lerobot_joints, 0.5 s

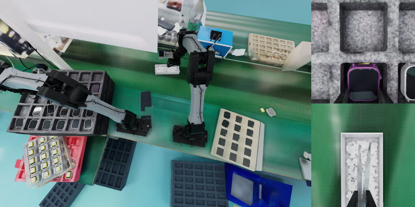R joints 15 137 117 -69 -25 -86, 434 21 57, -9 42 -90, 98 19 -1, 13. L joints 86 125 120 -79 23 77, 92 607 155, 38 6 -92, 15 -99 0, 43. Camera -120 14 765, 34 6 -94, 17 -98 0
{"right_j1.pos": 15.0, "right_j2.pos": 136.7, "right_j3.pos": 116.8, "right_j4.pos": -68.9, "right_j5.pos": -24.9, "right_j6.pos": -85.6, "right_grip.pos": 13, "left_j1.pos": 86.4, "left_j2.pos": 125.5, "left_j3.pos": 119.8, "left_j4.pos": -79.5, "left_j5.pos": 22.6, "left_j6.pos": 76.7, "left_grip.pos": 45}

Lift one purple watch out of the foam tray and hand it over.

{"right_j1.pos": 15.5, "right_j2.pos": 137.5, "right_j3.pos": 111.1, "right_j4.pos": -61.6, "right_j5.pos": -24.7, "right_j6.pos": -85.7, "right_grip.pos": 8, "left_j1.pos": 86.4, "left_j2.pos": 125.9, "left_j3.pos": 120.2, "left_j4.pos": -79.6, "left_j5.pos": 22.1, "left_j6.pos": 76.6, "left_grip.pos": 46}
